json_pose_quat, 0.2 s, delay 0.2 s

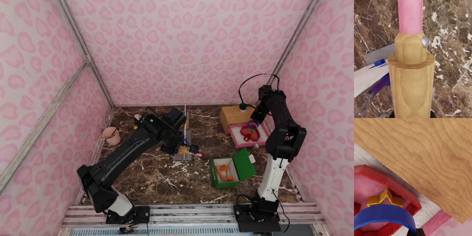R 453 -408 149, 16 -12 -98, 75 -63 20, 3. L 226 65 255, 20 -27 -94, -88 38 -30, 27. Camera -114 59 873, 64 1 -77, -1 -100 -2
{"right": {"position": [0.453, -0.408, 0.149], "rotation": [0.089, 0.901, 0.422, 0.045], "gripper": 0.003}, "left": {"position": [0.226, 0.065, 0.255], "rotation": [0.013, -0.531, 0.830, -0.170], "gripper": 0.027}}

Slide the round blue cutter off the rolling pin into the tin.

{"right": {"position": [0.447, -0.417, 0.132], "rotation": [0.085, 0.899, 0.429, 0.019], "gripper": 0.000}, "left": {"rotation": [0.014, -0.531, 0.830, -0.170], "gripper": 0.017}}
